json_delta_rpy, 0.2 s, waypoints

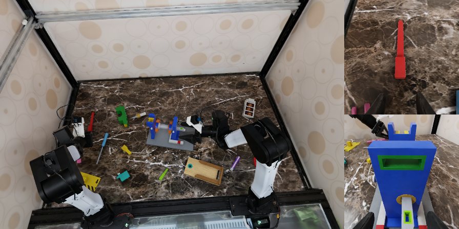R 336 -35 80, 23 94 -26, 97 -24 0, 62. L 369 433 38, 74 1 -67, 2 -100 0, 39. Camera -113 46 927, 54 -4 -84, -7 -100 0

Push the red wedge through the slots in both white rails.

{"right": {"position": {"x": -0.1, "y": 0.0, "z": 0.1}}, "left": {"position": {"x": 9.0, "y": 2.8, "z": 7.6}, "rotation": {"roll": 0.5, "pitch": -2.6, "yaw": -0.1}, "grip": 0.43}}
